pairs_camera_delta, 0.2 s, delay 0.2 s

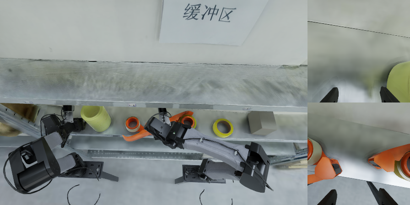R 45 120 794, -7 -8 99, 99 -14 6, 61. L -414 96 921, 22 -32 92, 97 -5 -25, 60. Camera 893, 2 -48 -88

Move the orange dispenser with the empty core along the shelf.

R: position x=-127 y=-18 z=+25 rotation rx=+1.5 ry=+2.3 rz=+4.7 grip=-10 | L: position x=-3 y=-17 z=-8 rotation rx=+3.6 ry=-1.2 rz=+1.5 grip=-1
